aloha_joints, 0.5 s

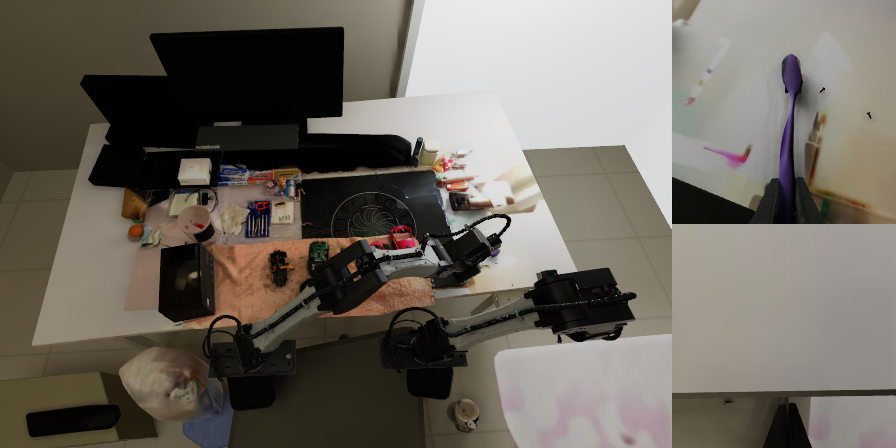R joints -85 127 67 -29 -37 -88, 130 -557 -51, 60 4 -80, 6 -100 -1, 2. L joints -69 142 109 -15 -1 0, 226 -373 24, 25 -61 -75, -93 -36 -2, 11. Camera -148 12 968, 48 -2 -88, -4 -100 0
[-1.203, 2.483, 1.899, -0.265, -0.018, 0.007, 0.12, -1.486, 2.225, 1.175, -0.515, -0.651, -1.540, 0.02]

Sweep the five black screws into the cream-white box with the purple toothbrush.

[-1.251, 2.484, 1.897, -0.339, -0.023, 0.013, 0.00, -1.486, 2.225, 1.175, -0.515, -0.651, -1.540, 0.00]
